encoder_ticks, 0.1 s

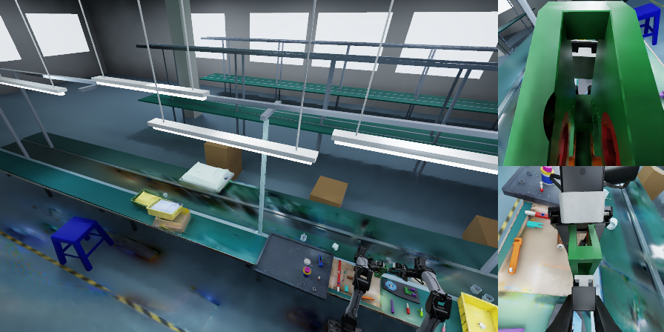R joints -3 102 87 -53 -52 -87, 402 -85 219, 27 78 -56, 94 -9 33, 22. L joints -9 115 85 -27 63 74, 424 -20 166, 9 -91 -40, -95 4 -31, 27. Camera -861 589 1754, 80 25 -54, 30 -95 0
2009,3205,3039,1444,1458,1056,22,1940,3359,3018,1735,2769,2895,27

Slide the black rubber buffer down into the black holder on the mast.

2014,3227,3051,1438,1456,1046,0,1940,3359,3018,1735,2769,2895,0
